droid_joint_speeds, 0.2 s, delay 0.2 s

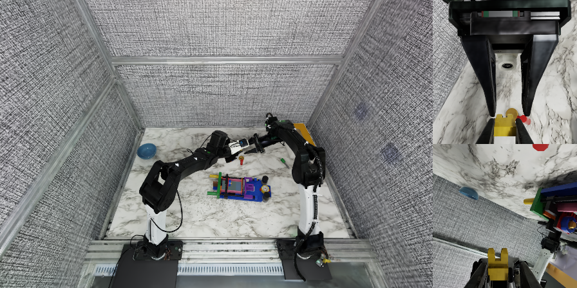R joints 8 132 116 -71 -61 69, 432 -93 162, -9 87 -48, -88 -30 -38, 32. L joints -35 112 79 3 20 37, 421 -62 175, 46 -75 -48, -87 -30 -39, 19. Camera -138 52 897, 64 0 -77, 0 -100 -1

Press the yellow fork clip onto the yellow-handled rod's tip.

[-0.22, -0.36, -0.40, 0.26, 0.66, -0.90, 0.65, 0.00, 0.00, 0.00, 0.00, 0.00, 0.00, 0.83]
